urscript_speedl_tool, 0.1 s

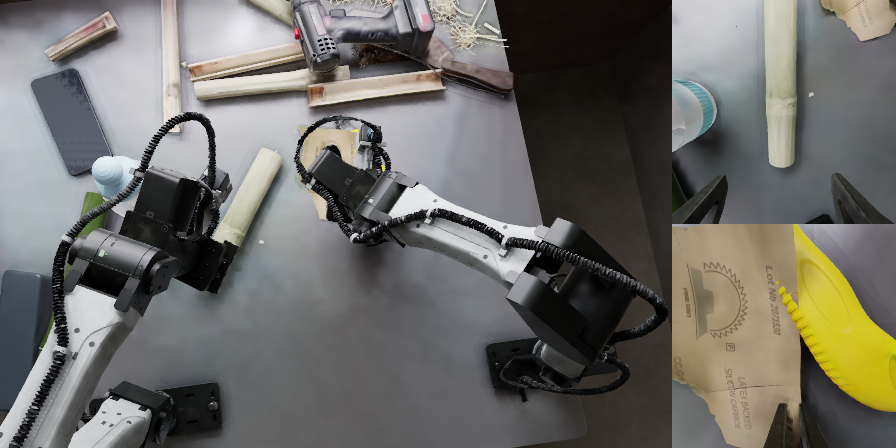R 31 931 204, -10 95 30, 99 13 -8, 9. L -187 807 107, 10 97 21, 90 0 -43, 75. Camera 949, 0 99 17, 100 0 0

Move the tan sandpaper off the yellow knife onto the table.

speedl(in_tool([-0.004, -0.037, -0.081, 0.02, 0.20, -0.01]), a=5) # right
rq_move(247) # right
speedl(in_tool([0.000, 0.000, 0.000, 0.00, 0.00, 0.00]), a=5) # left
rq_move(51) # left
